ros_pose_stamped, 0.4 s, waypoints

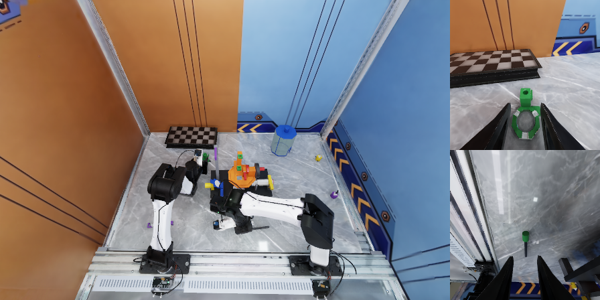R 135 -21 79, 3 -21 -98, 99 15 0, 36. L 518 192 40, 95 -21 -24, -22 -98 1, 46. Camera -131 52 897, 64 1 -77, 1 -100 -1
right_pose: {position: {x: 0.1347, y: -0.0213, z: 0.0794}, orientation: {x: 0.649, y: 0.753, z: -0.069, w: 0.082}}
right_gripper: {position: 0.0359}
left_pose: {position: {x: 0.5181, y: 0.1918, z: 0.0395}, orientation: {x: 0.783, y: -0.085, z: 0.612, w: 0.071}}
left_gripper: {position: 0.0459}

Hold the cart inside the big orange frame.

right_gripper: {position: 0.0363}
left_pose: {position: {x: 0.5388, y: 0.1877, z: 0.0298}, orientation: {x: 0.789, y: -0.081, z: 0.604, w: 0.075}}
left_gripper: {position: 0.0456}
